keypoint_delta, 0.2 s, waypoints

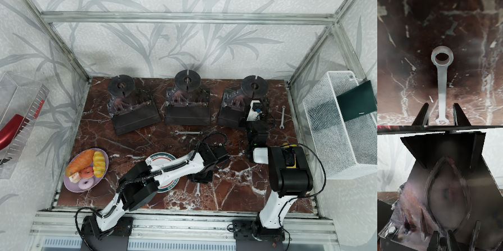R 267 812 475, -1 16 99, 100 4 0, 10. L 36 905 161, -4 98 -18, 99 2 -11, 27. Camera 927, -1 90 43, 100 1 0

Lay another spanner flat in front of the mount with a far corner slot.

R500514502508499499488498500 L500509499507501502498501503
